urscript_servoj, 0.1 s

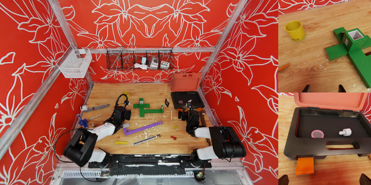R joints 3 83 16 40 10 -5, 353 -323 66, 88 -16 -44, -10 -98 15, 96. L joints -25 79 28 19 -8 0, 350 159 96, 82 -24 -52, -32 -95 -5, 38. Camera -138 59 881, 65 1 -76, 0 -100 -1
servoj([0.0444, 1.4444, 0.2783, 0.6918, 0.1804, -0.0825]) # right
rq_move(1) # right
servoj([-0.4378, 1.3773, 0.4961, 0.3370, -0.1372, -0.0065]) # left
rq_move(155) # left

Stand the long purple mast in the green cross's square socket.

servoj([-0.6488, 1.4853, 0.7491, -0.1665, -0.2546, 0.0350]) # left
rq_move(156) # left
